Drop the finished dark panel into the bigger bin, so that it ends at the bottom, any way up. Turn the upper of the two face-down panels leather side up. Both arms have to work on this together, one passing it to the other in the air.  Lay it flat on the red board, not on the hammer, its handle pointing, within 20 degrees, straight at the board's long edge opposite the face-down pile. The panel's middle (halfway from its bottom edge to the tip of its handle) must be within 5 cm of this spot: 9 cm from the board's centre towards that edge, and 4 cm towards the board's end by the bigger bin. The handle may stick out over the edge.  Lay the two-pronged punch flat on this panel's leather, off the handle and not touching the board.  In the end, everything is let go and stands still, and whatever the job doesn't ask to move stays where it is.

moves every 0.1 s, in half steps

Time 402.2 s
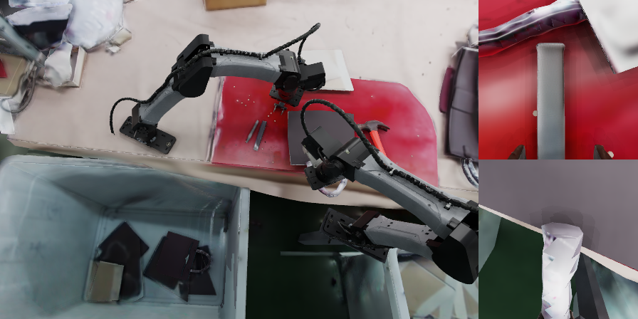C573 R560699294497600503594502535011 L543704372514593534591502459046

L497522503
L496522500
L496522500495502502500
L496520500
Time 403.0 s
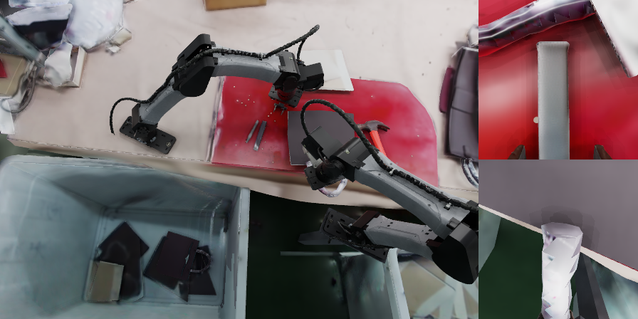C573 R560699294497600503594502535011 L542707372513594532591502458047

L498502499498500499490
L496502500498500499490
L493502502499500502460
L491500501499498502463
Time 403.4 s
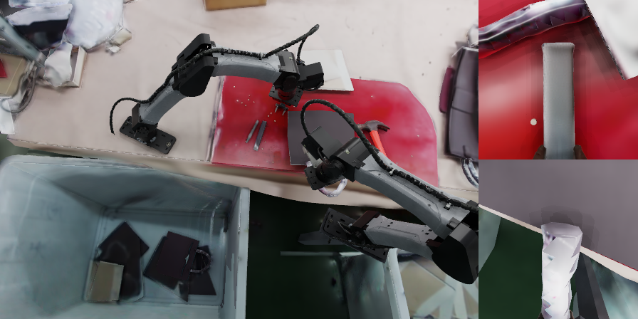C573 R560699294497600503594502535011 L543707372514594531591500458019

L492498499499498502483
L491498501501500503483
L491498501501498503483
L489498500
L490498498
L489484500
L487468501
L487440501501502503490
L489410502
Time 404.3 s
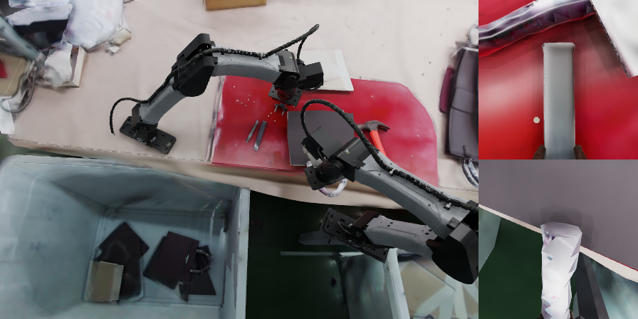C573 R560699294497600503594502535011 L541706372512594531590503457019

R498500506499502502490 L500396496500516500490
R492502514 L515392489500526494490
R484506530502506507490 L521412478502538494490
R473508547500508511490 L522426472502542494490
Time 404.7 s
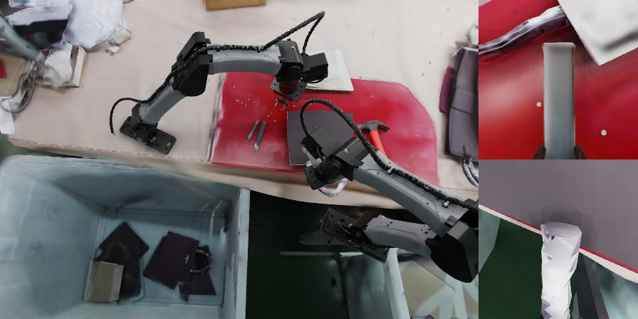C573 R560700295497600503594502534011 L542698371513595529585504448019

R465508557503508514490 L529432468501546492490
R459506561504508517490 L536434467502548490490
R461508551504504517490 L542432465501548487490
R466512543505504515490 L540436462502546488490
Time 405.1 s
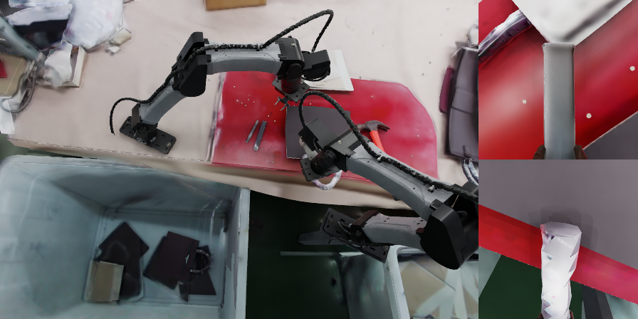C573 R557703301494600503595505530011 L545695368518595524573504432019

R474516528504502512490 L534444468502538488490
R479518522503500510490 L527454474502528490490
R486518514501500509490 L522458481502518490490
R491520507 L520458486502512490490
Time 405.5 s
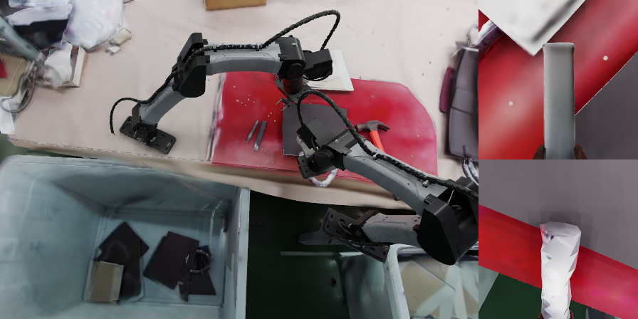C573 R555704304491599506595507529011 L546693366521595522564503423019

R492514505 L520460488502508490490
R492510505 L518464488502506490490
R492508505 L517466489502504490490
R494508504 L513474490501504492490
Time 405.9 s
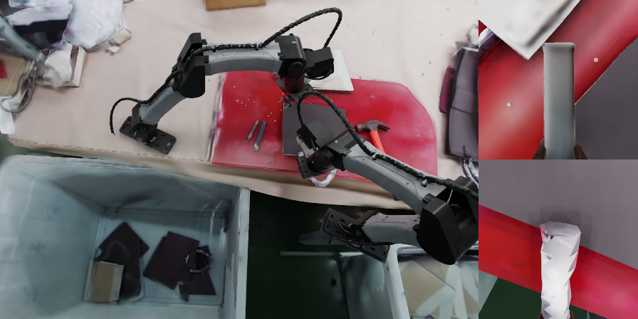C573 R554705304491599506595507529011 L548691365523595522562503422019

R495508502 L509478493500502494490
R495508502 L505484498
R495506502 L504486501
R496504500 L502490501
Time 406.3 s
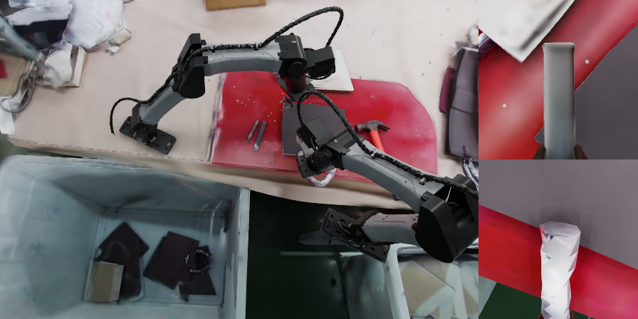C573 R554706305490599506595508529011 L549690364525594521561502421019

L500492500
L500492500
L499494502
L499494502
L500494500
L500494500
L500496500
L500496500
L500496500
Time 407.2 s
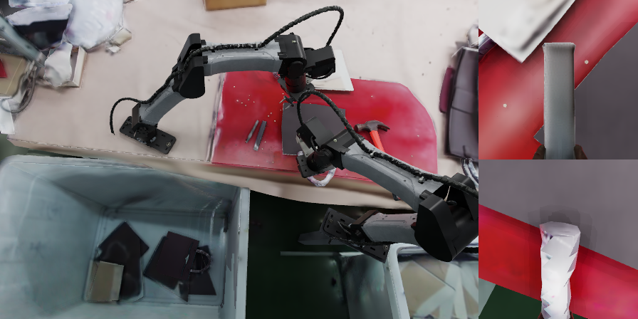C573 R554706305490599505595508529011 L549689364525594521561502421019

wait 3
R500500500498500499530
R500500500498500499530
R502498501501502498523
R505496504
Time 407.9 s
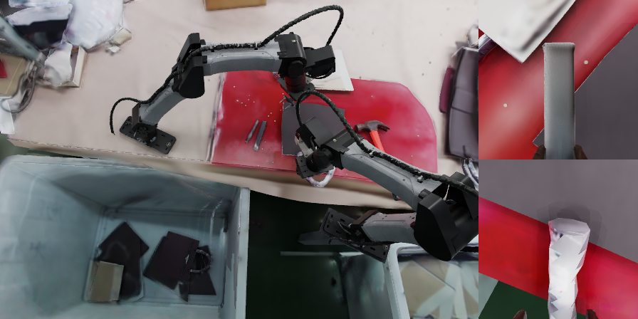C573 R553706304488599503595510530040 L549689364525594521561501421019

R507496505503504497500
R507496505503504497500
R505496504
R505496504
R505496504
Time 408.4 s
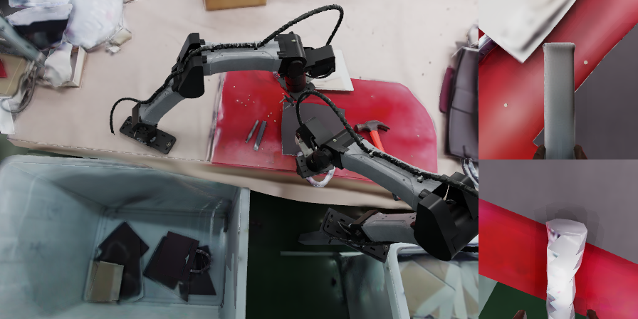C573 R554706304489599504595510530040 L549689364526594521561501421019

R503482503
R501466503
R506430500503502499500
R513404499504504500500
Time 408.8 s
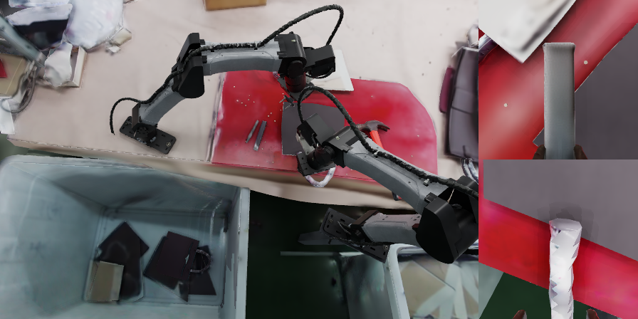C573 R553700306488599506595509529040 L549689364526594521561501421019

R547398490509516499500 L507504494500508500490
R582406482511526500500 L515506484500514500490
R618418473512536496500 L531512465500532500490
R629424471516540498500 L546516449501548498490
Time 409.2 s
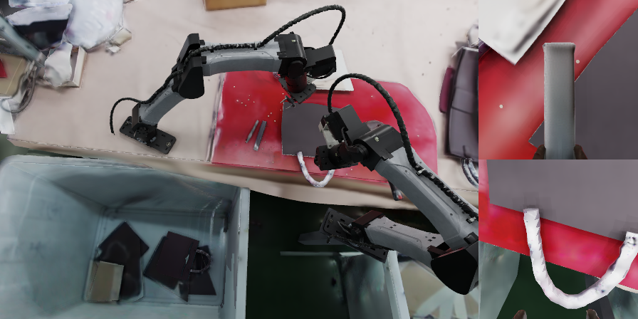C573 R565684306487597519598510515040 L551687362529594520556500417019

R622430472516538498500 L555532440500556500490
R613436475516534498500 L555556440500558504490
R581454480510520495500 L545590455501548509490
R554468487506510496500 L531608469500536511490
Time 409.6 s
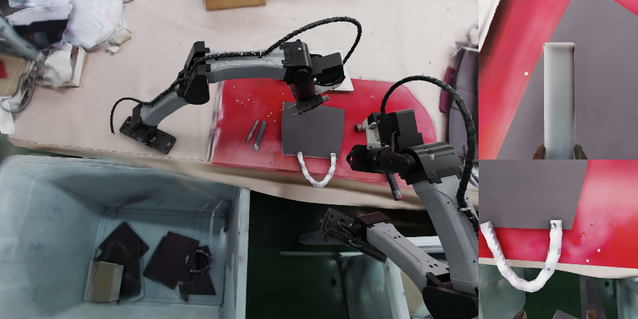C573 R582673303492595532599510493040 L557688354534593512534500406019

R525486490 L519602484501522509490
R510494495 L514596492500514506490
L513584494500510504490
R497496501 L512574496499506504490
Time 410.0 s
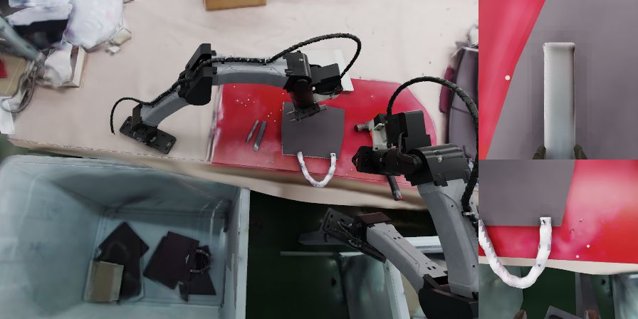C573 R585673302494595531599509493040 L558697353533594510529501404019

R497496503 L514560497
R497496503 L512554496
R497496503 L508552497500504504490
R497498501 L503552497500504506490
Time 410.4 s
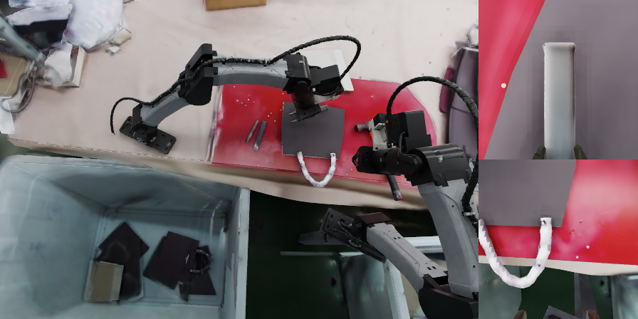C573 R585672302494595532599508494040 L559698353535593510529500404019

R499498502 L503552497500504506490
L501550496500504506490
L501550496500504506490
L501546498500504506490
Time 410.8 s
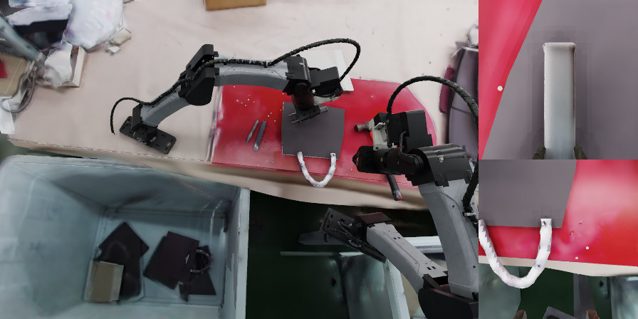C573 R585672302494595532600508495040 L559701353534593510528500404019

L499536497500504506490
L499518497
hold
L501496498
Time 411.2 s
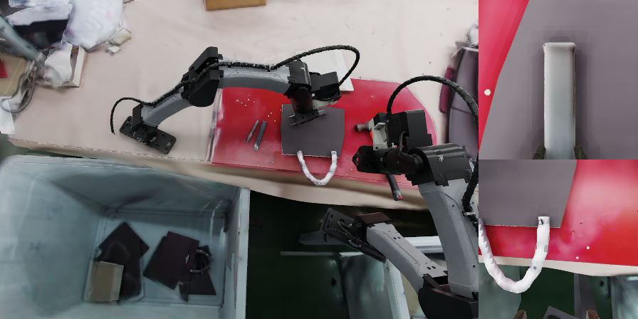C573 R585672302494595532600508495040 L559705353532594510527501404019

L501496498
hold
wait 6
L500496500500500500539
L500496500500500500539
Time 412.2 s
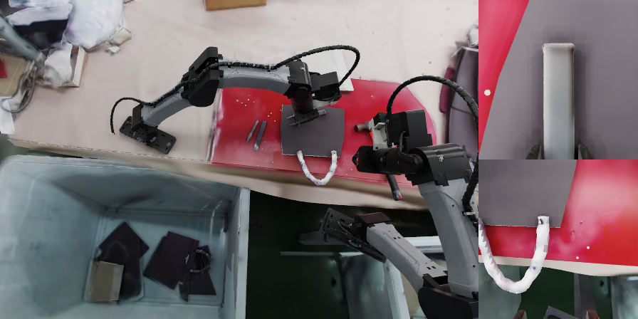C573 R585672302494595532600508495040 L559704352532594510527501404041

L500498500500500500530
hold
L496502505
L496502505
L496502505
L496502505
L497502503
L497486503
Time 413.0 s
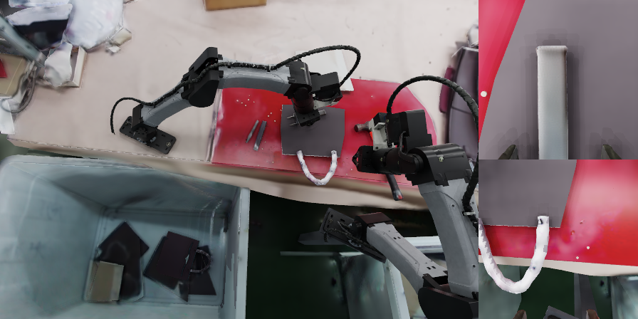C573 R585672302494595532600508495040 L560704352533594509526500403057

L497470501
L489432500
L479408498501500498500
L446394496501498498500
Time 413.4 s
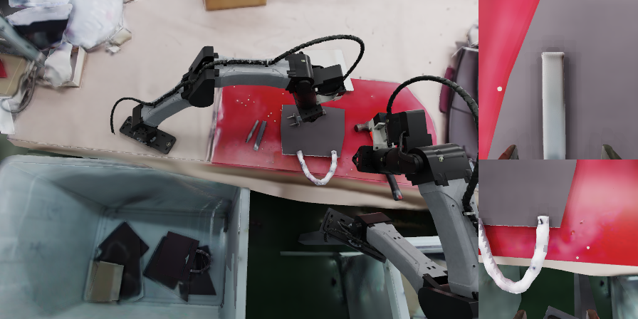C573 R585672302494595532600508495040 L559696352533594509526500403057

L416378495501498496500
L403356495502498490500
L410348495504498484500
L434384498504498484500
